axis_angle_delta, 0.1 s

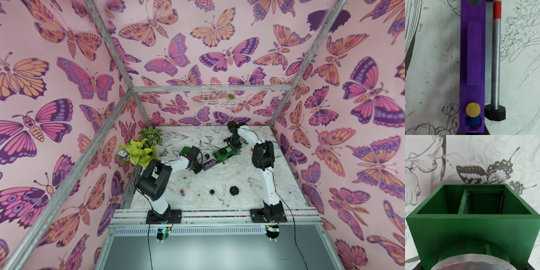R 449 -159 58, 0 1 -100, -87 -50 0, 72. L 297 91 36, 22 -39 -90, -86 -51 1, 12. Camera -114 77 889, 65 0 -76, -1 -100 0

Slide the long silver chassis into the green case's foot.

right position: 0.0 0.0 0.0; rotation: 0.95 0.18 -0.25 0.1; gripper: 3.2
left position: 1.1 -1.7 0.4; rotation: -0.92 -0.40 0.00 2.2; gripper: 0.5
